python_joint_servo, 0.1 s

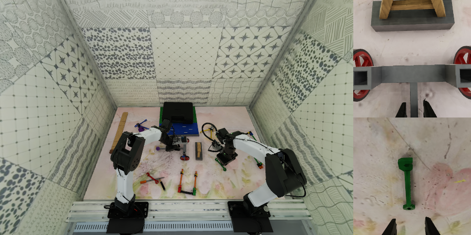R joints 20 91 57 -59 1 -11, 231 -228 58, -8 -5 -100, 51 -86 0, 31. L joints -25 115 74 -32 33 64, 337 46 39, -3 -60 -80, -100 6 0, 19. Camera -99 53 877, 64 0 -77, -1 -100 -1
right.servo_j([0.347, 1.593, 0.988, -1.037, 0.020, -0.188])
right.gripper.move(0.031)
left.servo_j([-0.444, 2.009, 1.286, -0.559, 0.579, 1.112])
left.gripper.move(0.019)

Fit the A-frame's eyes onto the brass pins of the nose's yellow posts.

right.servo_j([0.351, 1.594, 0.987, -1.040, 0.023, -0.188])
